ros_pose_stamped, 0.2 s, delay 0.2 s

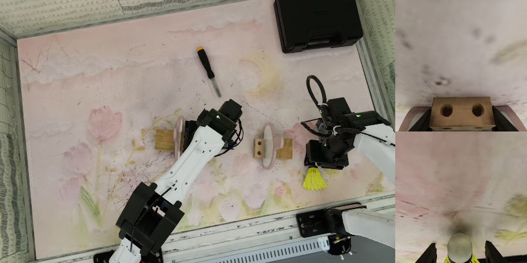R 171 -294 24, -31 11 -94, -31 -95 0, 49. L 308 72 23, 10 39 -92, -97 26 0, 59. Camera 216 59 832, 14 -3 -99, -19 -98 0
right_pose: {position: {x: 0.1706, y: -0.2937, z: 0.0245}, orientation: {x: -0.974, y: 0.156, z: 0.165, w: 0.029}}
right_gripper: {position: 0.0494}
left_pose: {position: {x: 0.3081, y: 0.0723, z: 0.0232}, orientation: {x: -0.594, y: 0.778, z: 0.126, w: 0.162}}
left_gripper: {position: 0.0592}

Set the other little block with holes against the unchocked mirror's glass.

right_pose: {position: {x: 0.1676, y: -0.2917, z: 0.0195}, orientation: {x: -0.973, y: 0.159, z: 0.167, w: 0.029}}
right_gripper: {position: 0.0504}
left_pose: {position: {x: 0.3076, y: 0.0729, z: 0.0232}, orientation: {x: -0.594, y: 0.778, z: 0.126, w: 0.162}}
left_gripper: {position: 0.0187}
